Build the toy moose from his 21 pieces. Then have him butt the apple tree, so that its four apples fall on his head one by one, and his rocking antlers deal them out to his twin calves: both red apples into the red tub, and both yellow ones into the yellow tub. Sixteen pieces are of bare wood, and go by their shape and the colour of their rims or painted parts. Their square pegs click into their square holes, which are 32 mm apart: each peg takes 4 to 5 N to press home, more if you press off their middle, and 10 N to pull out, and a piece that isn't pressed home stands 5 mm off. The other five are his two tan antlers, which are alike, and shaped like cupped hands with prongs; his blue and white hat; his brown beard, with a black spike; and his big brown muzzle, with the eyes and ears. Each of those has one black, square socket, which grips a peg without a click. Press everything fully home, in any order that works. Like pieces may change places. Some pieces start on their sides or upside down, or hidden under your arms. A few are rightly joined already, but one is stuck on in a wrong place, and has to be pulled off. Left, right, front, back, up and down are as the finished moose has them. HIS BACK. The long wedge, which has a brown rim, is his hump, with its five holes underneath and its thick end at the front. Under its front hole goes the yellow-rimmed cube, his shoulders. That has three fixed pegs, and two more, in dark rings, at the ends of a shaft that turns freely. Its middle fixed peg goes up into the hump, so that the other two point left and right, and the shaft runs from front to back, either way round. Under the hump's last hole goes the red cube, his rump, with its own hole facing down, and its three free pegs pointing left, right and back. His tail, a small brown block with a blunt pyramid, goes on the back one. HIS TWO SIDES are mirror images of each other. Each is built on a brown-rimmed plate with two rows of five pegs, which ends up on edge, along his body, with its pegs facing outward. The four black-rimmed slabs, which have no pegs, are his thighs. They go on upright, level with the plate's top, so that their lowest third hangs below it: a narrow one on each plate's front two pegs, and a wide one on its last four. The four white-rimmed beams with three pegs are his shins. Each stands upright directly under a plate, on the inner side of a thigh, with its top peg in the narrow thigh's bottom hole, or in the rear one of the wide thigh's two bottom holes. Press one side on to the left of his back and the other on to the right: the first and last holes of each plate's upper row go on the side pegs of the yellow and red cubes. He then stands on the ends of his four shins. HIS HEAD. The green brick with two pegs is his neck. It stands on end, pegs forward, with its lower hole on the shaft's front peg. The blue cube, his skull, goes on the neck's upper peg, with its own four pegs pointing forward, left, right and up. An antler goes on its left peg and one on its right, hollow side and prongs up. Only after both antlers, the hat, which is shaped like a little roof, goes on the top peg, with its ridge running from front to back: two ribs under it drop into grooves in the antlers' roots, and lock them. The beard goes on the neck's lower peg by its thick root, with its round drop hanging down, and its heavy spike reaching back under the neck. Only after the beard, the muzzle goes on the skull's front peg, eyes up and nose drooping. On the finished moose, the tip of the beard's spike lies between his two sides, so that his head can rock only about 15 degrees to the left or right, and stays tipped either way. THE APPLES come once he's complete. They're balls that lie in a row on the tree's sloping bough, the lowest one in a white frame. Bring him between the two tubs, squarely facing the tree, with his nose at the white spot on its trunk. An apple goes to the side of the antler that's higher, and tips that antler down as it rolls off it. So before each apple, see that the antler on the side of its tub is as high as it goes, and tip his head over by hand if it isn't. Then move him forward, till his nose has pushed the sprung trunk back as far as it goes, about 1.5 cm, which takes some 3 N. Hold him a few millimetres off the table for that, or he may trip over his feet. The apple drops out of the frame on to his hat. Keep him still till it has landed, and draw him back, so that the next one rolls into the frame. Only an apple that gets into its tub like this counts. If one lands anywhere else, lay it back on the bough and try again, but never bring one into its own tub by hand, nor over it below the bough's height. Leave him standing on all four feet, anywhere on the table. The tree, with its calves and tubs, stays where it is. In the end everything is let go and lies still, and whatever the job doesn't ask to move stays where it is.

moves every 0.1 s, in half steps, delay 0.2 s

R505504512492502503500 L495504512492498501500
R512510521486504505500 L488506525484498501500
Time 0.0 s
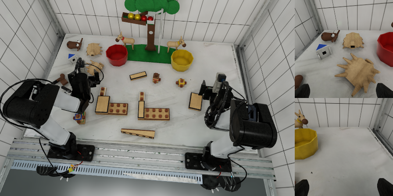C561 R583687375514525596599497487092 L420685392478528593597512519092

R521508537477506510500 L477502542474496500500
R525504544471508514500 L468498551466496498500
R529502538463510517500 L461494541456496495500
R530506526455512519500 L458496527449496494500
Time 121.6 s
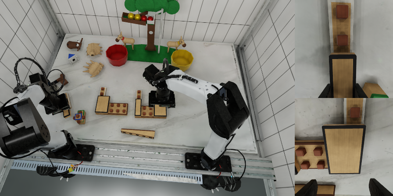C561 R517694344498600501600502497070 L400705347505598521591487538031

L500524478499496520490
L504532470489494511490
L509538455478494504490
L514542439472494498490
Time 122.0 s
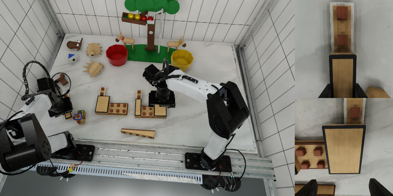C561 R517694344498600501600502497070 L401707346494596527593495537030

L515544433471494490490
L517542429471494482490
L522550422471496488490
L526556416470498498490
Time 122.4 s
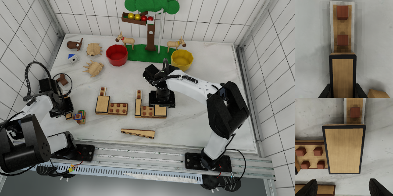C561 R517694344498600501600502497070 L401707346494596528592494538030

L526552418460500503490
L522546420450500504490
L519536428449496492490
L517530433453496481490
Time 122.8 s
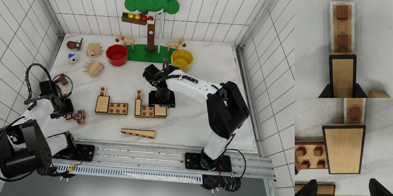C561 R517694344498600501600502497070 L401708346490595529593498538031

L519536426463494483490
L522542420471496486490
L516532443482498495490
L509526461488498497490
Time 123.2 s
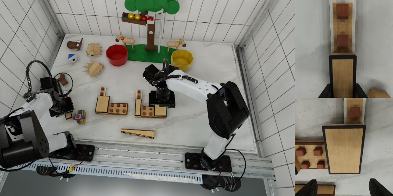C561 R517694344498600501600502497070 L401708346493597524592497538031

L506522469486498497490
L499502488494498500490
L492482507502498504490
L492484503
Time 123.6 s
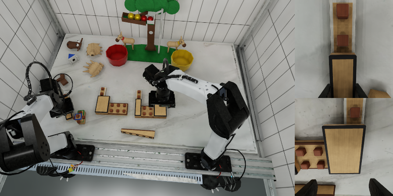C561 R517694344498600501600502497070 L401708346492596526592497538031

L492486505
L491492511
L491500513
L491502513
